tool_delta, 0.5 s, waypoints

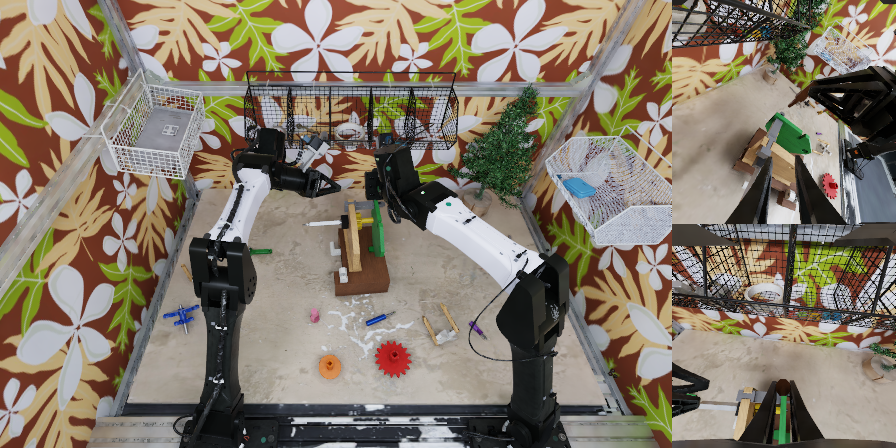R 108 581 646, -12 46 88, 99 -1 14, 13. L -4 613 636, 90 41 18, 38 -51 -77, 20. Camera 874, 0 77 64, 100 0 0

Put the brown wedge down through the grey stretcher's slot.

R475509510496495504487 L499500502499500500499
